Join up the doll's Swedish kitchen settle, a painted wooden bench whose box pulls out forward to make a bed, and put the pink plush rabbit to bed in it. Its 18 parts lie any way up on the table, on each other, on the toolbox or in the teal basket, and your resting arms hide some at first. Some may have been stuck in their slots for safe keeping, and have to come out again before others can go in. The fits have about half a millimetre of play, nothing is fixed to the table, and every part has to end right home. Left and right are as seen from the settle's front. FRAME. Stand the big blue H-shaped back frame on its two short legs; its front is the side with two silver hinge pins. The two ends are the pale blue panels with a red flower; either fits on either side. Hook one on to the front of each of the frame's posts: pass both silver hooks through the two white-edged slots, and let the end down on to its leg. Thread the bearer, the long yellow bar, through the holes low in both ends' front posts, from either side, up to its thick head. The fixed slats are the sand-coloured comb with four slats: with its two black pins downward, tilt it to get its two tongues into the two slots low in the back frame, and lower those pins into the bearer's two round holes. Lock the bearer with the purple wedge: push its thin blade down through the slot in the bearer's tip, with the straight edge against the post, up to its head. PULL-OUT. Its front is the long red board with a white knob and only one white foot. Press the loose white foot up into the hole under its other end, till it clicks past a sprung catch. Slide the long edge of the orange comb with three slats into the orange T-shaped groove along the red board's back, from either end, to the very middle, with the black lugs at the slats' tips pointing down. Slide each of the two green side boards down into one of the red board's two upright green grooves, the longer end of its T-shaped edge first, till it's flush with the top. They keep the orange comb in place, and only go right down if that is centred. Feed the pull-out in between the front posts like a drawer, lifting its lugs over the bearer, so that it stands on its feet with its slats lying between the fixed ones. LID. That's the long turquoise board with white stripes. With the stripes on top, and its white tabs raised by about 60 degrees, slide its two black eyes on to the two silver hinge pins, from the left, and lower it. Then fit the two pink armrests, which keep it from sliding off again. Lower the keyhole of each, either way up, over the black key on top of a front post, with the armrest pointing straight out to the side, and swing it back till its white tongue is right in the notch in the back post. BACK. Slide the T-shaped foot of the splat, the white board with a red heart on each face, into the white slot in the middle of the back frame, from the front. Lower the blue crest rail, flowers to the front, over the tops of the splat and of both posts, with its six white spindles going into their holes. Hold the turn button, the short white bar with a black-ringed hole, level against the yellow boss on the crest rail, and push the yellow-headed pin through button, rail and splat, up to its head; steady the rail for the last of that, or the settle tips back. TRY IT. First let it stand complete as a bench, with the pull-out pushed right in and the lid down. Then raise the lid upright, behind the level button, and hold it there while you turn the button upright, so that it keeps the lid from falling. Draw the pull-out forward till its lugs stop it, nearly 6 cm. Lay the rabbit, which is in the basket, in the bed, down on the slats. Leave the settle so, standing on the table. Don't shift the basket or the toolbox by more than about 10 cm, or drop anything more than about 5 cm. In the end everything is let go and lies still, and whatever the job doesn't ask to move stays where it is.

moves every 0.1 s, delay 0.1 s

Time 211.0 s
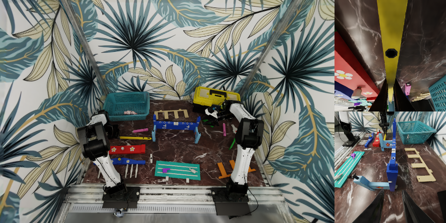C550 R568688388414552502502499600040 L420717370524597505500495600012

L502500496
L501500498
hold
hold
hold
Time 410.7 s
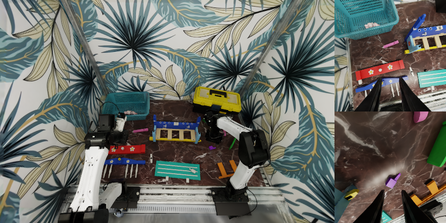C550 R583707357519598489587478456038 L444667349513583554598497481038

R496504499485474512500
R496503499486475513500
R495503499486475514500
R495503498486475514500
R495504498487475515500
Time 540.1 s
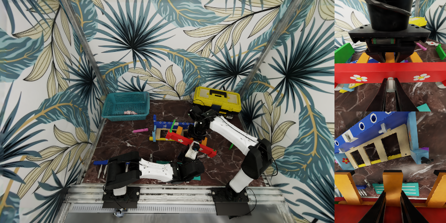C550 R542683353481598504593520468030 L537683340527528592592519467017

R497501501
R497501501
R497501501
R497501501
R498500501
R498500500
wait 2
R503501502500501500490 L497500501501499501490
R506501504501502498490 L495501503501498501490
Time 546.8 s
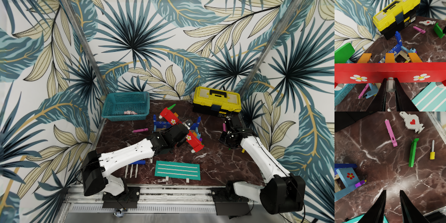C550 R596690349514594531583506445031 L521664355538561569568532434017

R532525507508505492500 L498504499489523501490
R529524507508505492500 L499505498490523499490
R521515508508503494500 L504503495492519498490
R517512509507502495500 L507505494493518497490
R515512508506502495500 L508507494494517495490
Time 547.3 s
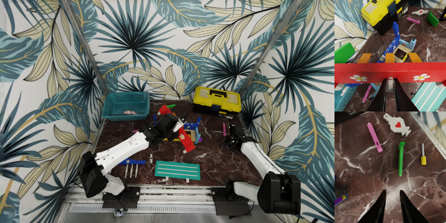C550 R606700349523591533580501440031 L515666359544570556555528421017

R515515504504503496500 L507510495494516495490
R513516502503503496500 L505512496495514495490
R511513502503502497500 L507512495496513495490
R509511502503502497500 L510509494496512494490
R509510502503502497500 L511506495497511494490
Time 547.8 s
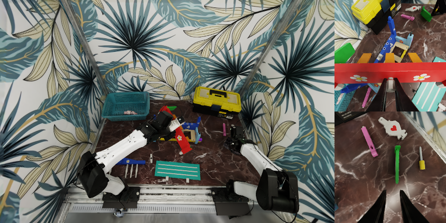C550 R610705350527589535579500439031 L512670360549572548547525415017

R508510501502502498500 L510505496497511494490
R508510500502502498500 L509507497497510494490
R507509500501502498500 L509508496496510494490
R506507499 L510507495496509494490
R504506499 L512504494497508495490
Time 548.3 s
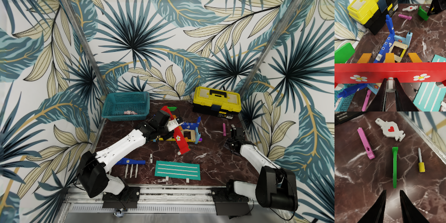C550 R612707350530588536578499438031 L511672361552572545543523413017

R503504498 L513503494497507495490
R502505498 L512504494497507495490
R502505497 L512504494497506495490
R502505497 L511504494497506496490
R502504497 L508504495497504497490
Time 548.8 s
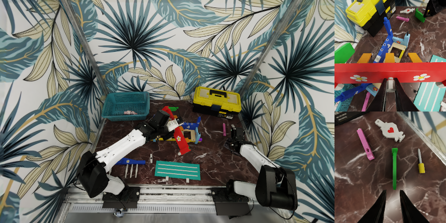C550 R613708350530588536578499437031 L513672360555571543541522411017

R502502499 L506503497498503498490
L504504498
L501504499
L500503500
hold
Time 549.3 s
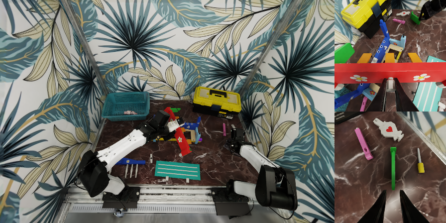C550 R613708350531588536578499437031 L515673359559570540538519410017

hold
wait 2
R503508504
R506514507
R507518510
R504511509
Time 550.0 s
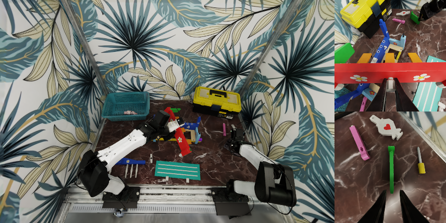C550 R615712350531589534577498436031 L515673359559571540538519410017

R502506512504498500500
R502504511504498500500
R502507510503498501500
R501507509
R500506509
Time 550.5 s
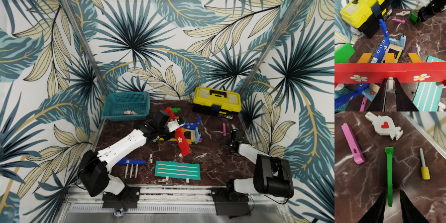C550 R617716352533588535576497435031 L515673359559571540538519410017

R498504508
R499504507
R499505507
R499505505
R497503504
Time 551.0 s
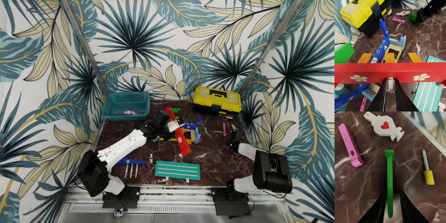C550 R618718354533588536576498435031 L515673359559571540538519410017

R497501503
R496500503
R496500503
R496501502
R497501502
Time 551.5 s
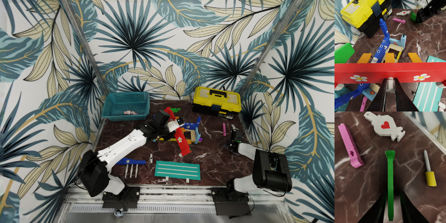C550 R618718354532587536577499436031 L514673359558571540538519410017

R498500502
hold
hold
hold
R500500500500500500470
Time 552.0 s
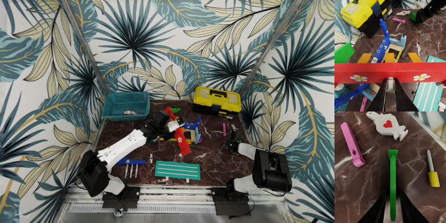C550 R617718355531588537578500437031 L514673359558571540538519410017

R500500500500501500470
R500500500500501500489
R500500500500501500494
R500499500500500500494
R500499500500500500494
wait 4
R500491500
R500482500
R500474499
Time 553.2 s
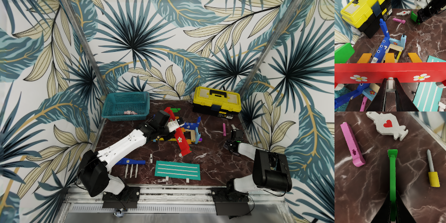C550 R617718354530588536578499437008 L514673359558571540538519410017

R501467502
R494462502499501506494
R487459501495501513494
R481461499492502519494
R477466495490503523494
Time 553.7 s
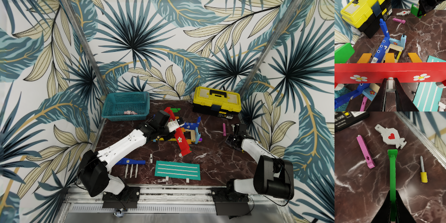C550 R616705357525590535578503437007 L514673359558571540538519410017

R475476489487504525494
R473484486485504526494
R472490486484505526494
R472490487485505526494
R472490490486506526494
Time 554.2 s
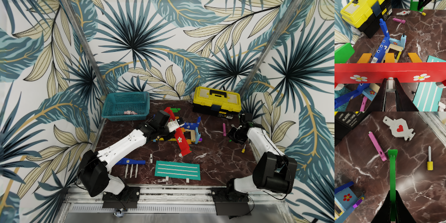C550 R610695358502597524572515433007 L514673359558571540538519410017

R473489491487507526494
R473490492487508525494
R473490493487509525494
R473491493486509525494
R474491493486510525494
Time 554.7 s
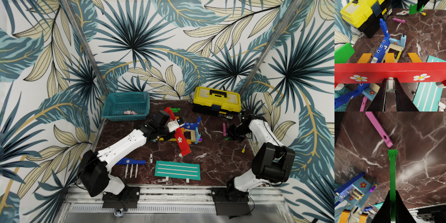C550 R603692359476596512561524424008 L514673359558571540538519410017

R474490494486510525494
R474490494486511524494
R474489495486511524494
R474490495485512524494
R475490495485512524494
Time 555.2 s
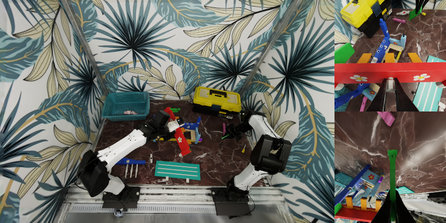C550 R596691359453588502545526415008 L514673359558571540538519410017

R475491496485513524494
R475492496485513523494
R475493498484513523494
R476496498484514523494
R476499498483514523494
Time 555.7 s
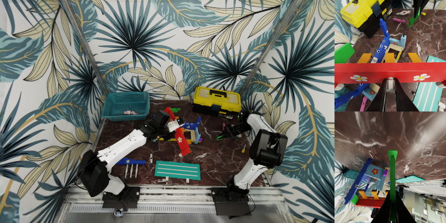C550 R590692359433574497527521406008 L514673359558571540538519410017

R476502497484514523494
R477504496484513521494
R480504497486511518494
R484503499489509515494
R487502499491508513494
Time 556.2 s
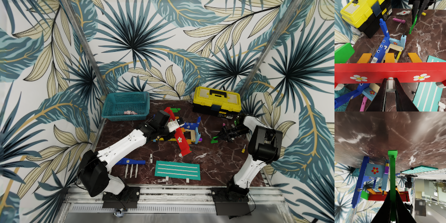C550 R584696359419559497511510401008 L514673359558571540538519410017

R488503499491507512494
R489503498491507511494
R489503498491507511494
R489503498491507511494
R491501498493505509494
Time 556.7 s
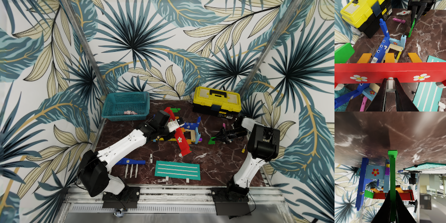C550 R581698359414551499504505400008 L514673359558571540538519410017

R493499498494504507494
R494497497495503506494
R494496496495503506494
R494496496495502506494
R494496495495502505494
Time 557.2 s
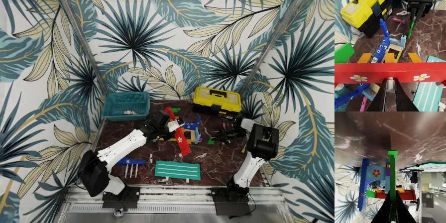C550 R581699360413549501501504400008 L514673359558571540538519410017

R495497496495502504494
R496497495495501503494
R498497497497501502494
R499498498
R499500499
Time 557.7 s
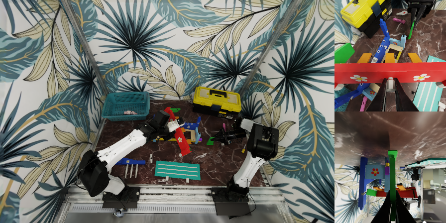C550 R580699359411545501499500400008 L514673359558571540538519410017

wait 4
R500503500
R500506500500499498494
R501508500
R501511501501499497494
R502513501501500496494
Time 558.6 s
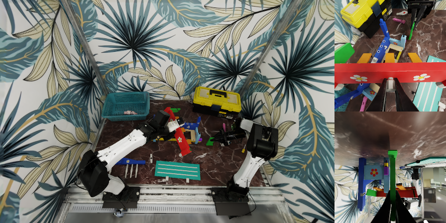C550 R579699359411545500499498400008 L514673359558571540538519410017

R503513502502500496494
R503512502502499496494
R503510503502499496494
R503510502502499497494
R503510501502499497494
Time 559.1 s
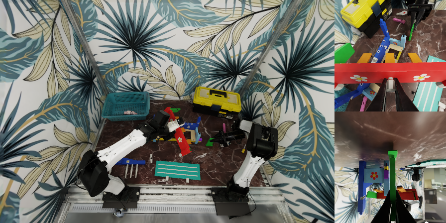C550 R579702359411546501498498400008 L514673359558571540538519410017

R503509501502499497494
R503507502502499497494
R503506502502499497494
R503505502501499497494
R503505501501498497494
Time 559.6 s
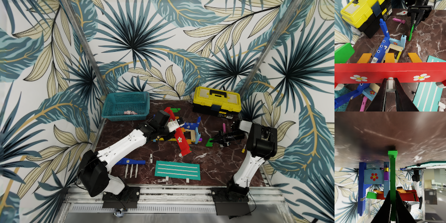C550 R579703359411546501498498400008 L514673359558571540538519410017

R503504501501499497494
R502503502
R502501502
R502501502
R500500500500500500494
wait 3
R500500500500500500514
R500500500500500500512
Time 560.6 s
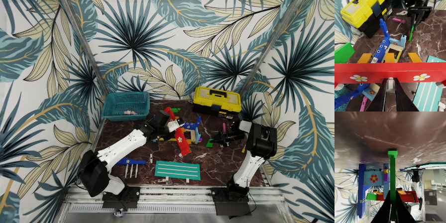C550 R579704358412547500499498400008 L514673359558571540538519410017

R500500500500500500509
hold
R499498499
R499498499
R499498499
R499498499
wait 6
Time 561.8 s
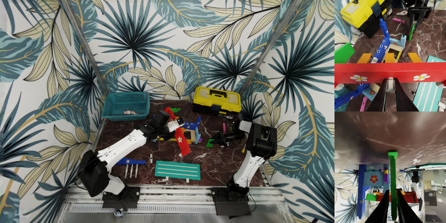C550 R580704358412548500499498400018 L514673359558571540538519410017

hold
hold
R506494501500501500522 L494486499500498494490
R512489501500501500522 L488472498500495488490
R511490501501501500512 L488471497501496488490
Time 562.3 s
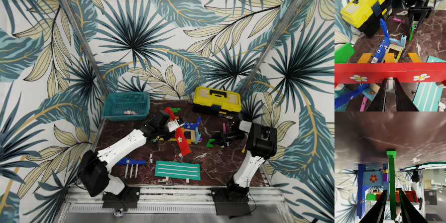C550 R579703358412547499499496400034 L514672360559570540539519410017

R515487502 L486466494502495484490
R517486500 L486470491501496482490
R520483501 L483475491501495479490
R521483499 L482476492502495477490
R513485496504491494520 L483476493504496475490
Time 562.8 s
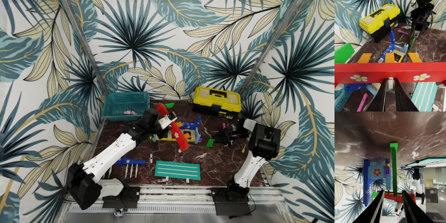C550 R585698359411546503496498400040 L506662359566558547550512414017

R505488494506485491520 L484475493505497474490
R501490494509481488510 L484482494507498474490
R500492493510479487500 L484488494508499474490
R500494493512478486500 L492491495507501481490
R502494494513478485500 L500488496506503487490
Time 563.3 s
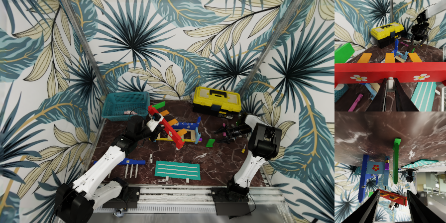C550 R586693359416553493511505401059 L497660358574539555560500420017

R503494495514478485500 L506482497507504491490
R503493496515478485500 L505485497506504493490
R504493496516478485500 L504490496505503495490
R504494497516478484500 L502493496504502496490
R505496498516477484500 L501495497503502497490
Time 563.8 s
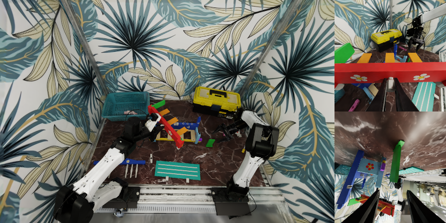C550 R584692359427566481537514408059 L497657357578531554558498418017

R506497499517477485500 L500497498
R506497500517477485500
R507497502518478485500
R507498504519478485500
R507498507520478485500
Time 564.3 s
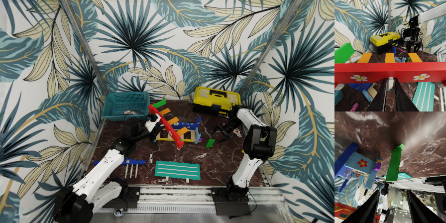C550 R582691357443578473561518423059 L498656357580527554556498417017

R508499508520477485500
R508500508519477485500
R508501509519478485500
R508501509519478485500
R507503509519478485500
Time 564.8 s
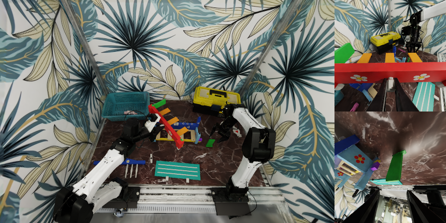C550 R580691357461588474581519445059 L498656357580527554556498417017

R507504508519478485500
R508506509519478485500
R508506511520478485500
R508507513520479485500
R507507515519480486500
